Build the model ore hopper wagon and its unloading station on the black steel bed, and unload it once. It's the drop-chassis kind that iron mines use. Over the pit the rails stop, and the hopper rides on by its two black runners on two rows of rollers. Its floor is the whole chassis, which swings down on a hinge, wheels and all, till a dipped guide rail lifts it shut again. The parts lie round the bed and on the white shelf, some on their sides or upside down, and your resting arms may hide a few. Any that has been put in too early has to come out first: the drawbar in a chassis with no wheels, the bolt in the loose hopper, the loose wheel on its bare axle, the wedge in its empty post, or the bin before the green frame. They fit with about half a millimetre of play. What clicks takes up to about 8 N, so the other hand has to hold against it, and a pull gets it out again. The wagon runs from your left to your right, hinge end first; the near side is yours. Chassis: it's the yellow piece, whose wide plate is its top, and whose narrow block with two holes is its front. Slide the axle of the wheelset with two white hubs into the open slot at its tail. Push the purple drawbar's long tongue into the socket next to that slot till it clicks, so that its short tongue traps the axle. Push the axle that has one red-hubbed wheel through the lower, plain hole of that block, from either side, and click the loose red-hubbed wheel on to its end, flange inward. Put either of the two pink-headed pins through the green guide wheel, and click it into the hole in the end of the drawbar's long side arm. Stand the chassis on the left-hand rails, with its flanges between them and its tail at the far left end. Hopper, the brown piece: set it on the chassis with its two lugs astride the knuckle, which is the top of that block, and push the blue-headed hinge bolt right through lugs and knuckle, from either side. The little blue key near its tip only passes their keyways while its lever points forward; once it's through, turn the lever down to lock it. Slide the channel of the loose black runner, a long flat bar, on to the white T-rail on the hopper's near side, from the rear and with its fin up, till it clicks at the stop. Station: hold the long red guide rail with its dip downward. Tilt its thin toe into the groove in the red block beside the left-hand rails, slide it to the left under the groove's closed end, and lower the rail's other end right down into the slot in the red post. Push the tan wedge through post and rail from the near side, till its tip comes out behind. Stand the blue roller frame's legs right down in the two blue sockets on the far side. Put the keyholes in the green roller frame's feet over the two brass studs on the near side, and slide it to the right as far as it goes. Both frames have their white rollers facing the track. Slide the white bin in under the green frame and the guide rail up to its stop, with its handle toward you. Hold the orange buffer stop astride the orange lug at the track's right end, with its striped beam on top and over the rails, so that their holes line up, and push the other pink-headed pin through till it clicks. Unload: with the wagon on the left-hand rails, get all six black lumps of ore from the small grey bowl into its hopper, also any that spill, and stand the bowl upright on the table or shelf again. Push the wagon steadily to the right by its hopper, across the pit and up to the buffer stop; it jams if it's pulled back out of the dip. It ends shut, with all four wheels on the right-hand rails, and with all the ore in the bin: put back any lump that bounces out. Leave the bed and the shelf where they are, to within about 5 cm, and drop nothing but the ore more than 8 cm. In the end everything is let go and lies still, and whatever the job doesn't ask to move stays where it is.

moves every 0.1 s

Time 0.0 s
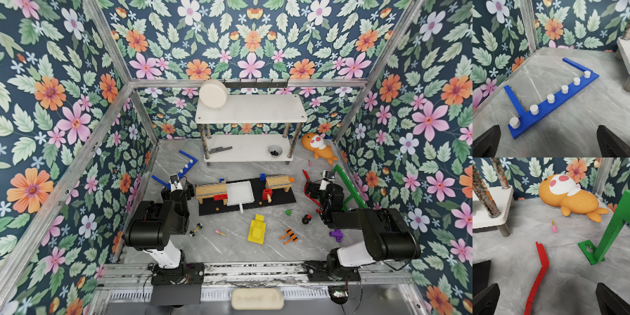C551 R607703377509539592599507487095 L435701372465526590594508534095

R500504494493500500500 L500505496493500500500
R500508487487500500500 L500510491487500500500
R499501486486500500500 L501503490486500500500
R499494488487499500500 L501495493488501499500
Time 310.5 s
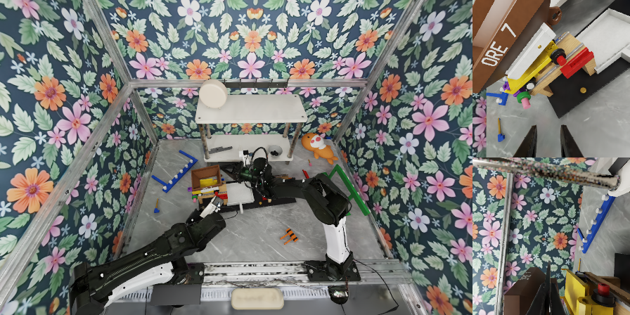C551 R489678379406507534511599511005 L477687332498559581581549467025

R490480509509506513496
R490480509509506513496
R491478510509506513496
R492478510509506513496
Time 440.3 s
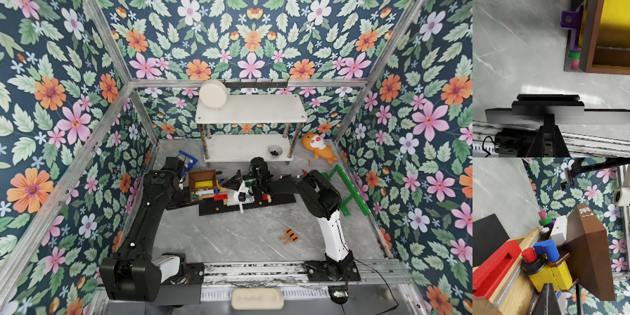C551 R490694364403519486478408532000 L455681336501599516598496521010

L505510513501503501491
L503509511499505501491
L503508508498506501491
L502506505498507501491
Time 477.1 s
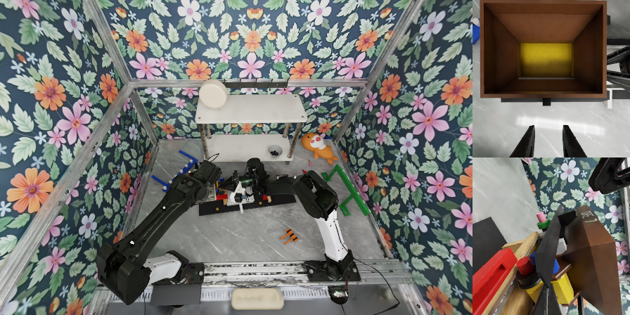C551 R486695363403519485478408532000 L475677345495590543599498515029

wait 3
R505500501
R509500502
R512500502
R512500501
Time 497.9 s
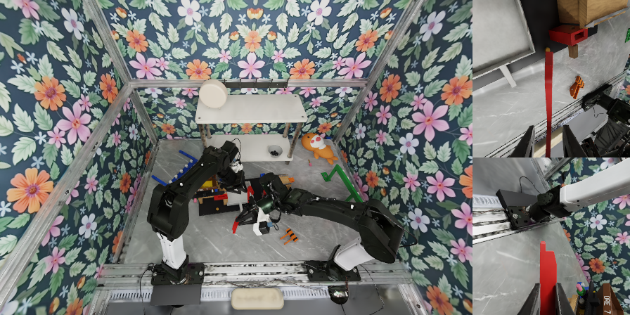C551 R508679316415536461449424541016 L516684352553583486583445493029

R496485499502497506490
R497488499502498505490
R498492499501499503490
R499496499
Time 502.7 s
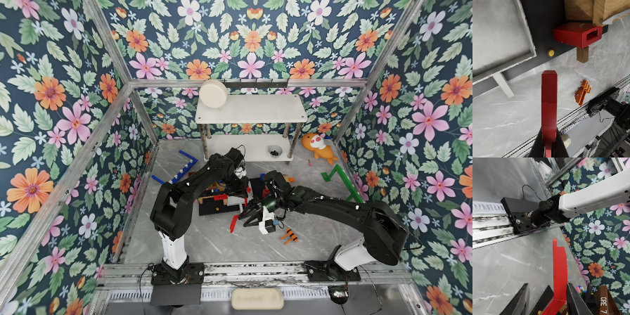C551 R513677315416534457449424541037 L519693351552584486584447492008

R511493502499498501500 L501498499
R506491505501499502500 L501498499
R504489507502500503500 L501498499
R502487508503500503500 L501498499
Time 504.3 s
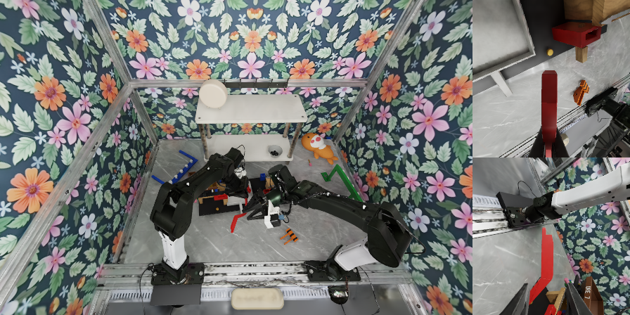C551 R516672320414532460452421538037 L520692351553584486584446494008

R501503499
R500502500
R500502500
hold
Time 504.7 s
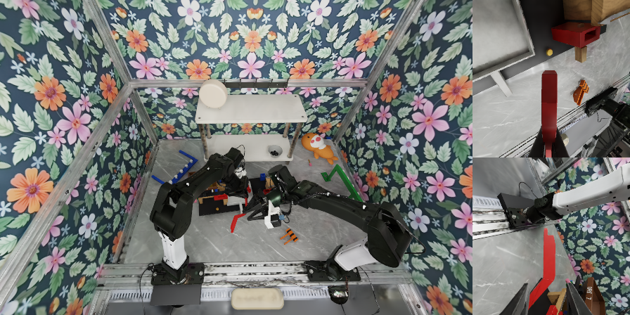C551 R516673320415532459452421538037 L520692351553584486584446494008

hold
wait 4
R502503504496505496500
R505506506492510491500
R508508508489514487500 L498502499500500501493
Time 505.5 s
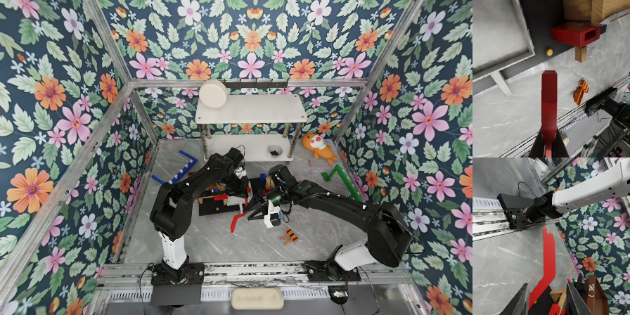C551 R516673320414533461451424543037 L520692351553584486584446494008

R510510509488517485500 L496503499500501502493
R512511509487519484500 L493496496506507504493
R514513509487520483500 L489490494511513505493
R515517509485521482500 L485485493516518506493
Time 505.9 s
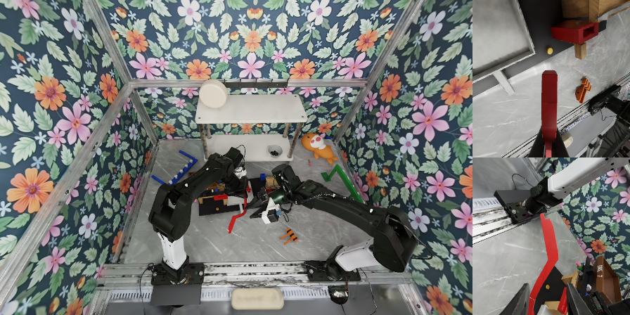C551 R518673323414540469450435557037 L518690350551585487584447487008

R516518509485522482500 L484482492519521506493
R517519509485522483500 L484482493520522507493
R518518509485522483500 L484483495521522507493
R519518509486523484500 L485484496520522507493
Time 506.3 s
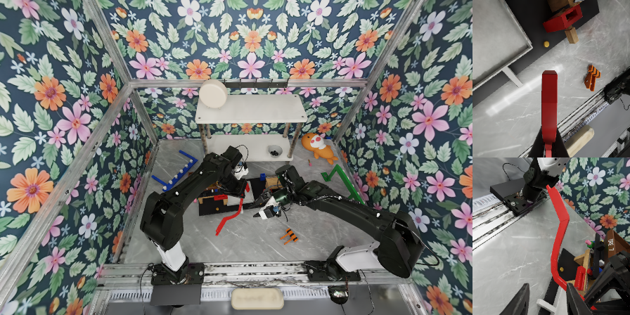C551 R522676325415549479453451573037 L515683346547588493580454462008

R520517509486523484500 L485483497520521507493
R521517508486524485500 L487483499521521507493
R521517509486524485500 L489482501522520506493
R522517509487524486500 L490483503522520505493
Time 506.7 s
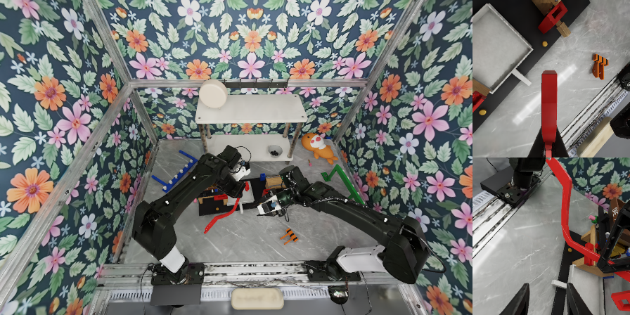C551 R527678327419557489464466587037 L512677344544590501572465440008

R522517509487524486500 L490485503522520506493
R523517508487525487500 L491490505522520506493
R524517508488525488500 L491496505523520507493
R525517508488526488500 L491503507523519508493
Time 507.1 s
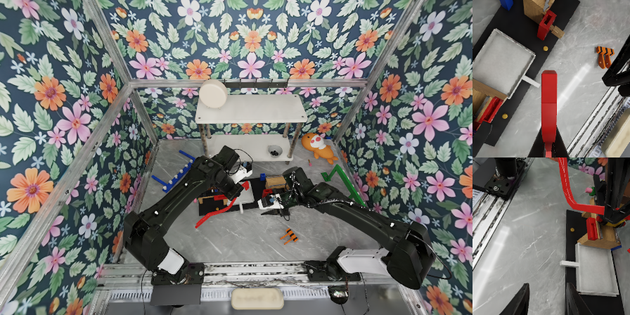C551 R532680329424565498480480596037 L509673342542590510560480423008

R525516508489526488500 L492506509524519508493
R525515508489527489500 L494509511525519508493
R526515508490527489500 L494511512525518507493
R527515508490527490500 L494513511525518508493
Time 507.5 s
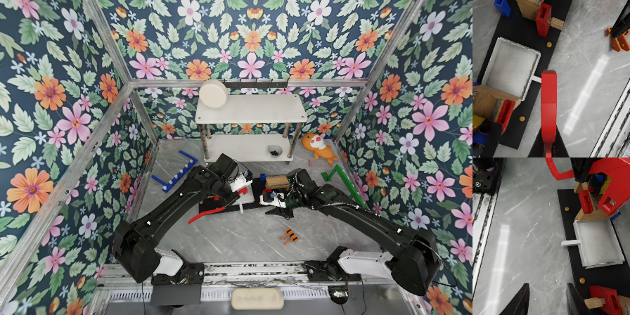C551 R537682331430572507500491600037 L506677340539590518546498411008

R528515509490527490500 L494513511525518508493
R527515509490527491500 L495513511525518508493
R527515509491527491500 L494513511524518508493
R524514509491527491500 L492516504518516508493
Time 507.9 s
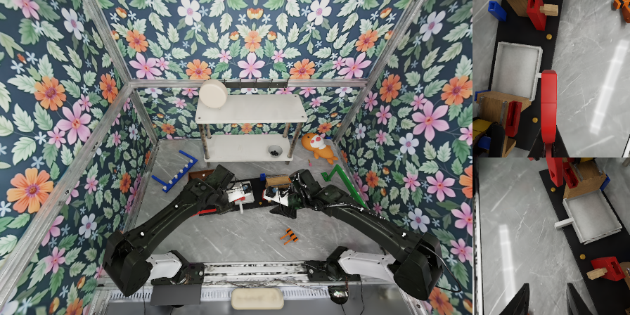C551 R543685333439578514522500597037 L503683337537589526529516406008

R523513510491526491500 L489520496512513507493
R518511509494521493500 L492515496508509506493
R517509511494521493500 L496508502507505504493
R516508514494522493500 L501500509507503502493
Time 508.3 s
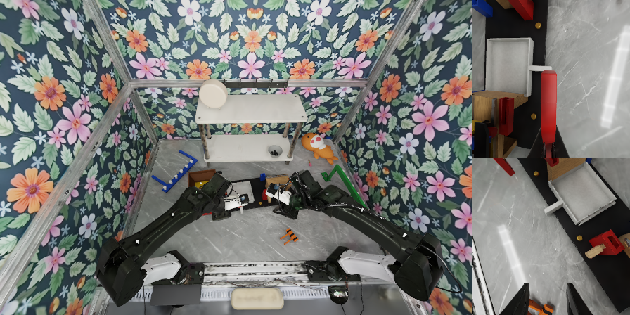C551 R547687335447583518540506591037 L500688333536589526520520404008

R516508517493525492500 L502500511506502502493
R516507520493526492500 L502500510505501502493
R515505521494527492500 L501500510505500502493
R516505521494527492500 L501500510505500502493
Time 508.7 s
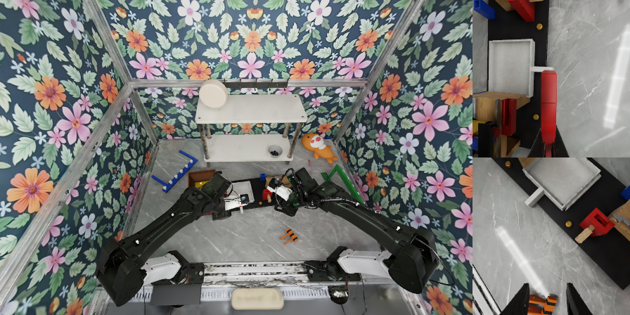C551 R550690338457588520560511579037 L500688334536589528519523404008

R516505520494527492500 L501501508504500501493
R517505519495527492500 L501501506
R518505519495527492500 L501502503
R518505518496528492500 L500503501
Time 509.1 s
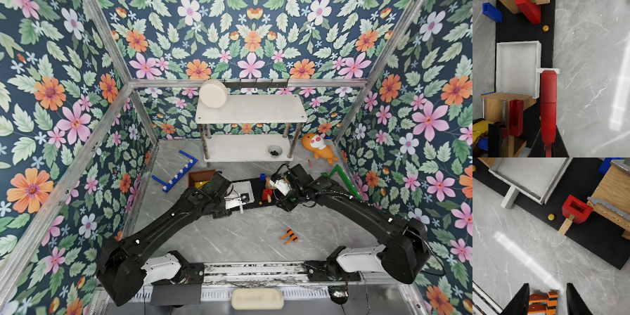C551 R553692343468592521577512563037 L500687336536588531519526405008

R519505519497528491500 L500503500
R519505518497528491500 L500502499
R519505518498528491500
R520504518498528491500
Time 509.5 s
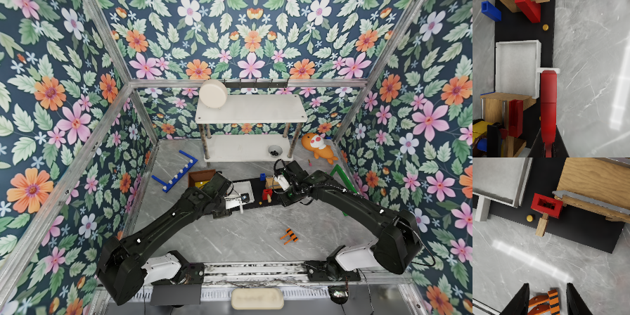C551 R557693347480595522590510541037 L500688336535588531518526405008

R521504517499529490500
R522503518500530490500
R507505517503522492500
R492507516505515495500
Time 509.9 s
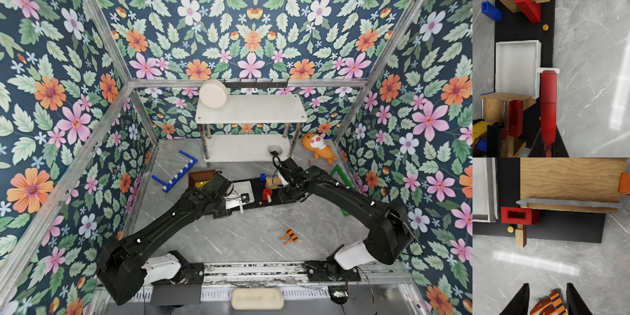C551 R559695351491597522598505519037 L500688336535588531518526405008

R490506513505509496500
R484506512505505497500
R484505513506504498500
R482505513506503498500
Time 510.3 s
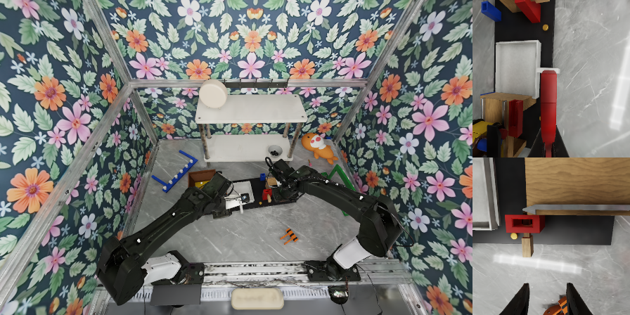C551 R554698352493597521599504516037 L500688336535588531518526405008

R485505511505502498500
R488504511505502498500
R490503510505502498500
R491502509505501498500
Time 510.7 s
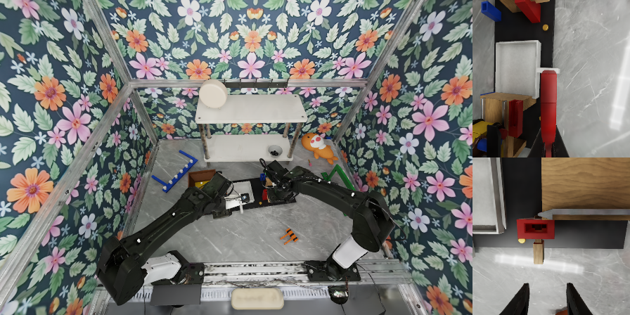C551 R550700352493598521599504515037 L500688336535588531518526405008

R491502508505501497500
R492502509505501497500
R492503509505501497500
R494502508505501497500
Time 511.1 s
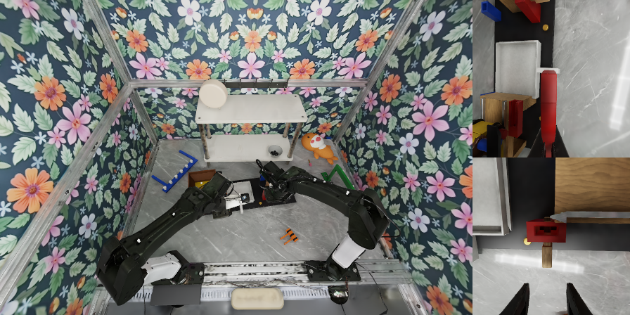C551 R547702352493598520599503516037 L500688336535588531518526405008

R496501508505501497500
R498499508505501498500
R500498508506501498500
R500499508506501498500
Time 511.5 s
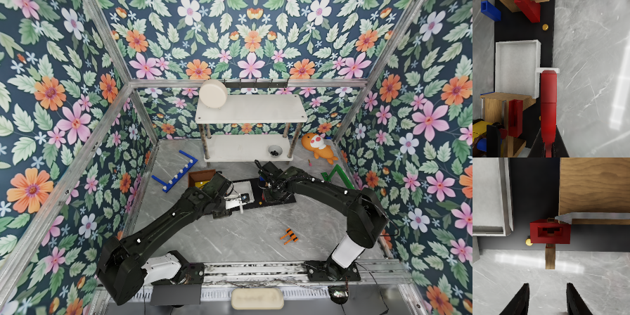C551 R546702353494598521599503516037 L500688336535588531518526405008

R500499508505501498500
R501499506504501498500
R501500504503501498500
R501500502
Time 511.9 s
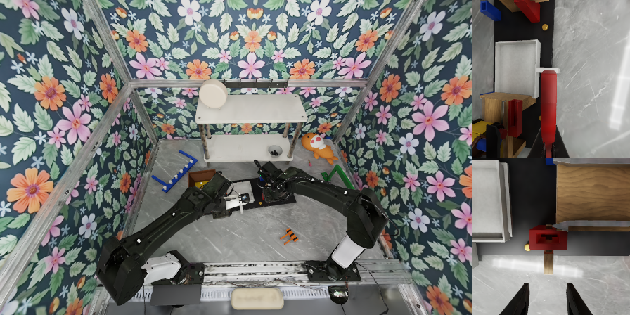C551 R546702354495597524599501515037 L500688336535588531518526405008

hold
hold
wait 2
R501503500
R501505501
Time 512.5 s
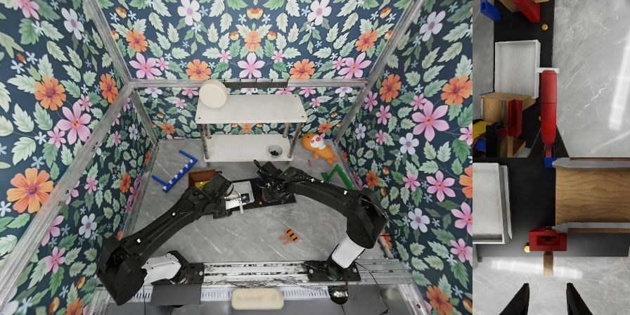C551 R546702355496597525599500515037 L500688336535588531518526405008

R501507502
R502508502
R502509501
R502510501
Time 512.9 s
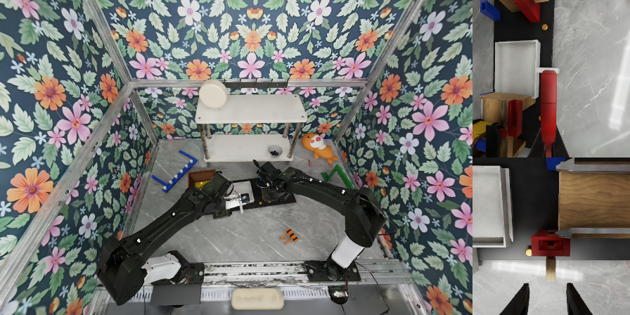C551 R545703356495596526599501515037 L500688336535588531518526405008

R503511500
R504512499
R504512498
R504512499498500500500
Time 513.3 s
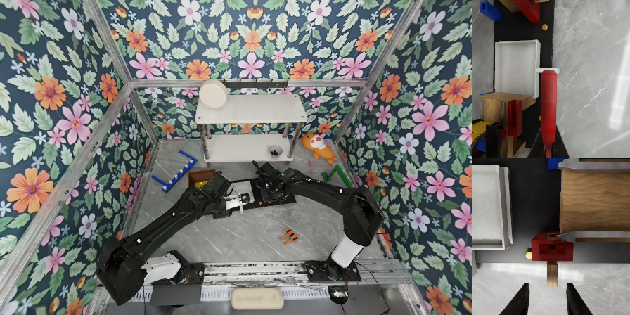C551 R545705356495596526599501515037 L500688336535588531518526405008

R504512500
R504512500
R504512499
R504512499
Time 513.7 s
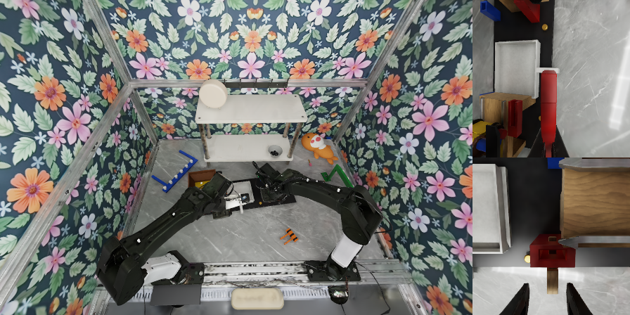C551 R545707357495596526599501515037 L500688336535588531518526405008

R504512499
R504512499
R504512499
R504512499
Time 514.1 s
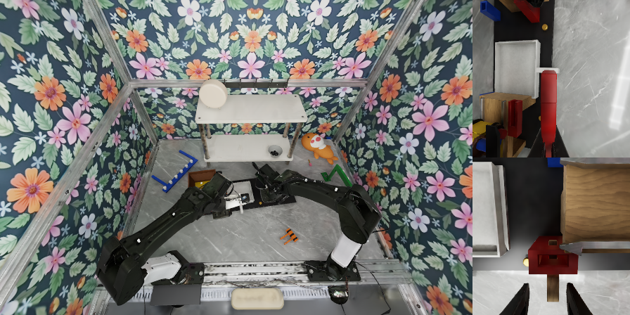C551 R545709357495596526599501515037 L500688336535588531518526405008

R504512499
R504512499
R505510498
R505508498
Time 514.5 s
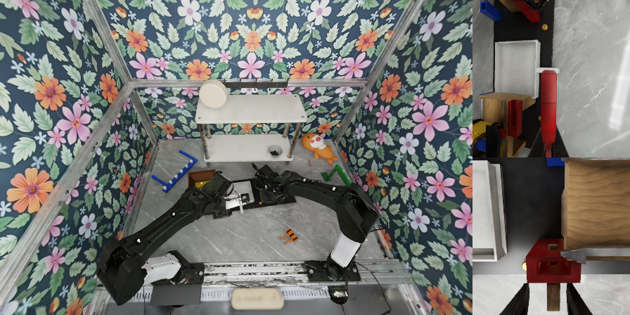C551 R545710358495596526599501514037 L500688336535588531518526405008

R505507497
R505506497
R505506497
R505506496
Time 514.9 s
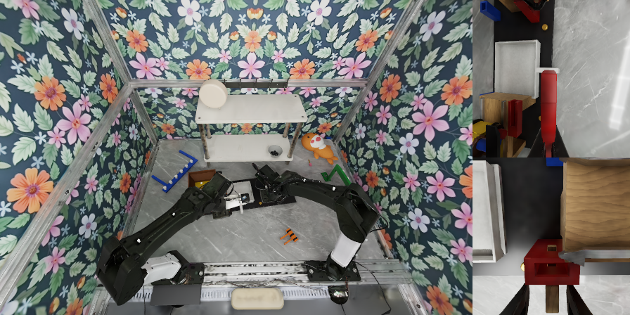C551 R545711358495596526599501514037 L500688336535588531518526405008

R504505497
R502503497
hold
hold
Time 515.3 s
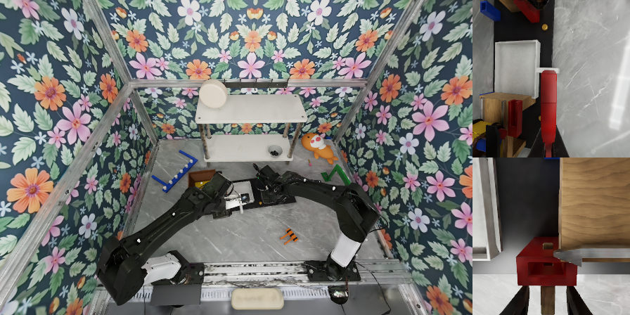C551 R546712357495597525599501515037 L500688336535588531518526405008

hold
hold
R500500500500500500463
R500500500500500500463
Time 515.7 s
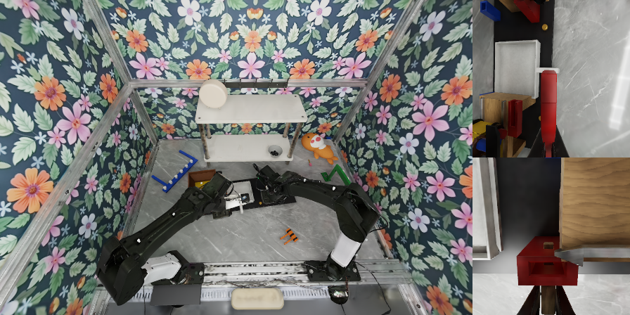C551 R546712357495597525599501515014 L500688336535588531518526405008

R500500500500500500484
R499500500500500500490
R499500500500500500490
R499500500500500500489
R499500494
R499500488
R501500485
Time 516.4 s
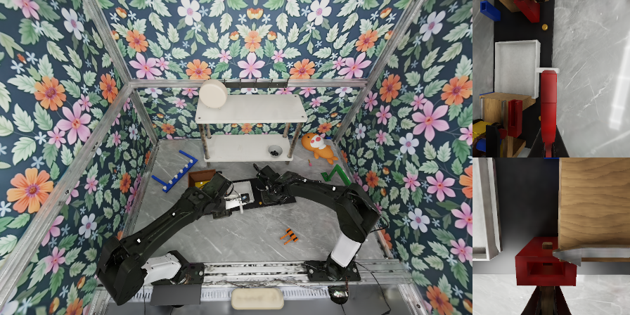C551 R546712357495596526599501515011 L500688336535588531518526405008

R502500481
R503500481
R503500479
R503500476496499500490
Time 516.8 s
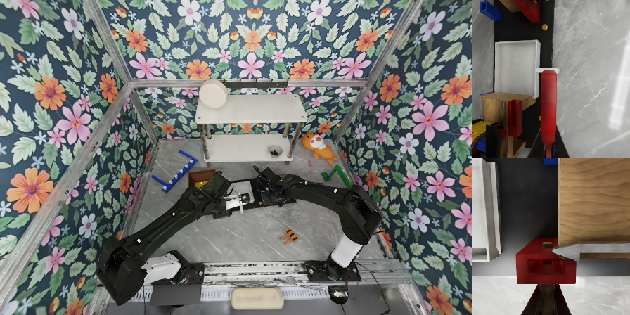C551 R546712357494595530599501515011 L500688336535588531518526405008

R503500473495499499490
R504500470494499499490
R504500467493499499490
R505500464492499499490
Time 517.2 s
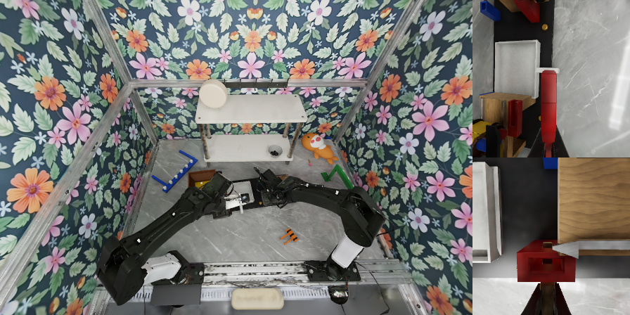C551 R546712357493594534599502515011 L500688336535588531518526405008

R505500464491499498490
R505500464490499498490
R505500464489499498490
R505500464488499498490
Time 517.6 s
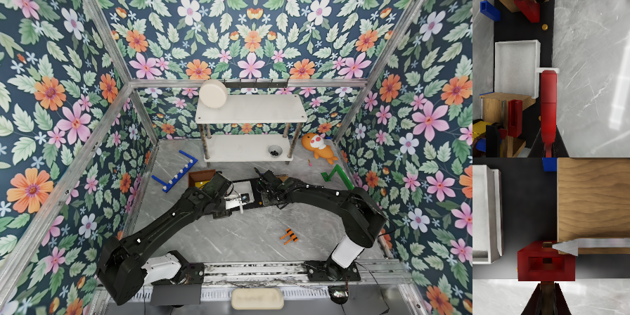C551 R546712357494593536599501514011 L500688336535588531518526405008

R505500464488499498490
R505500464488498498490
R506500464488498498490
R506500464488498498490
R506500464488498498490
R506500464488498498490
R506500464488498498490
R506500464488498498490
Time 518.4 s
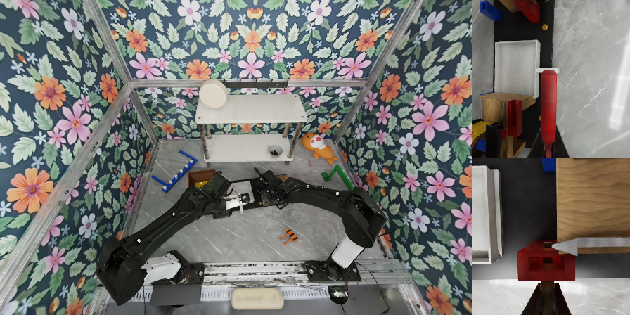C551 R546712357493593536599502513011 L500688336535588531518526405008

R506500464488498498490
R506500464488498498490
R505500466489497498490
R504501481493499499490
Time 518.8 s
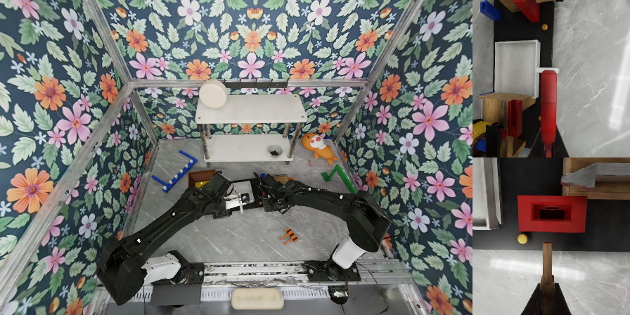C551 R547712347494597524599502517011 L500688336535588531518526405008

R503500497
R502497507503502500490
R501496510505502500490
R500496510505501500490
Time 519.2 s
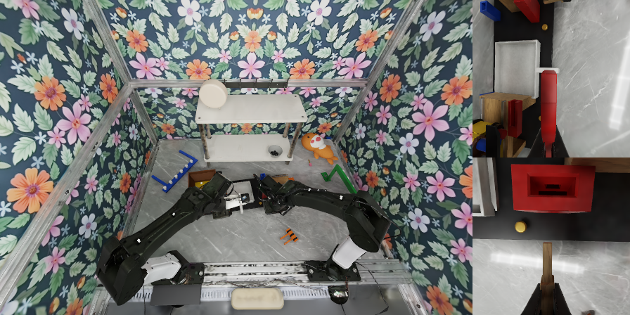C551 R547713345495598521599502517011 L500688336535588531518526405008

R500496510505501500490
R499496509504501500490
R499497507503500500490
R499498505
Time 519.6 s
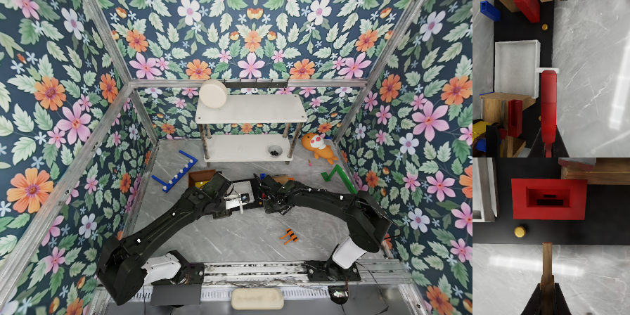C551 R547712346495597524599501516011 L500688336535588531518526405008

R498498504
R499498503
R499499502
R499499501
R498499501
R498499501
R498499500
